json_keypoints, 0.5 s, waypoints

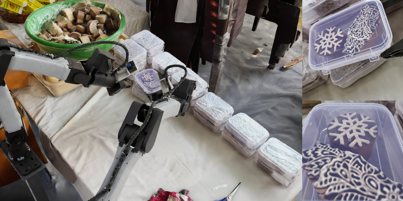R 558 82 72, 20 91 -36, 98 -21 0, 88. L 438 137 156, 80 -1 -60, -32 -86 -41, 26. Camera -118 -596 917, 50 53 -68, 73 -68 0
{"right": {"points": [533.8, -27.8, 115.0, 504.9, 93.3, 72.3, 610.4, 70.3, 72.2]}, "left": {"points": [341.7, 138.1, 227.4, 430.9, 117.3, 146.6, 445.3, 156.3, 165.3]}}

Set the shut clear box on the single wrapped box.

{"right": {"points": [536.3, -25.7, 106.9, 513.1, 94.0, 63.5, 607.5, 73.0, 62.8]}, "left": {"points": [341.7, 138.1, 227.5, 430.9, 117.1, 146.7, 445.4, 156.4, 165.5]}}
